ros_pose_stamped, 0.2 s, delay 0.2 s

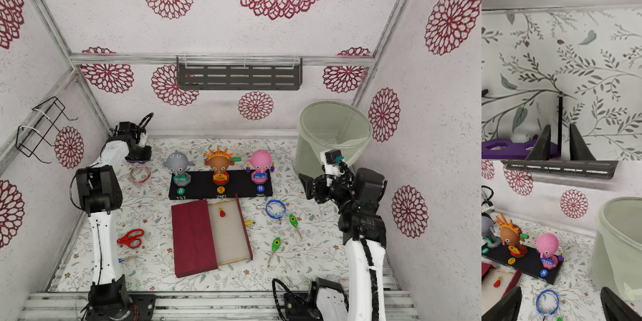R 298 -285 309, 87 37 -32, 39 -92 0, 79. L 600 366 33, 49 -3 -87, -6 -100 1, 18. Camera -134 -58 887, 64 -1 -77, -1 -100 1
right_pose: {position: {x: 0.2985, y: -0.2848, z: 0.3089}, orientation: {x: -0.797, y: -0.162, z: -0.570, w: 0.115}}
right_gripper: {position: 0.0793}
left_pose: {position: {x: 0.6001, y: 0.3663, z: 0.0328}, orientation: {x: 0.967, y: -0.027, z: 0.252, w: 0.011}}
left_gripper: {position: 0.0178}

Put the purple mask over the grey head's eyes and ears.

right_gripper: {position: 0.0794}
left_pose: {position: {x: 0.6109, y: 0.3664, z: 0.0245}, orientation: {x: 0.966, y: -0.028, z: 0.258, w: 0.009}}
left_gripper: {position: 0.0175}
